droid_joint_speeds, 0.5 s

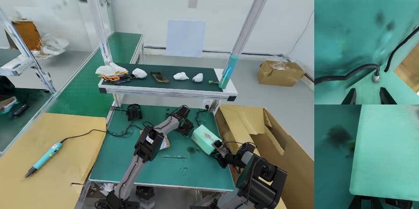R joints -35 94 45 -30 -44 -79, 299 -290 35, 51 50 -70, 73 -69 3, 14. L joints -34 142 120 -35 26 -79, 453 -169 41, 14 -63 -76, 56 -59 59, 35. Camera -94 55 858, 69 2 -72, 6 -100 3

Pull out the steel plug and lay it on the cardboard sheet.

[0.00, 0.00, 0.00, 0.00, 0.00, 0.00, 1.00, -0.03, 0.12, 0.13, 0.00, -0.02, -0.02, 0.63]
